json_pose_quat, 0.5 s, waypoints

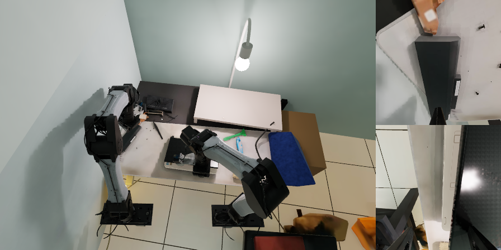R 177 -83 77, -3 -4 -100, 99 -11 -3, 67. L 367 271 66, -14 19 -97, -48 -87 -10, 0. Camera -121 -34 931, 51 2 -86, 2 -100 -1
{"right": {"position": [0.177, -0.083, 0.077], "rotation": [0.002, 0.743, 0.669, -0.024], "gripper": 0.067}, "left": {"position": [0.367, 0.271, 0.066], "rotation": [0.077, -0.963, 0.243, 0.091], "gripper": 0.000}}

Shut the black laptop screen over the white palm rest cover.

{"right": {"position": [0.168, -0.080, 0.037], "rotation": [0.003, 0.750, 0.661, -0.005], "gripper": 0.068}, "left": {"rotation": [0.076, -0.963, 0.243, 0.093]}}
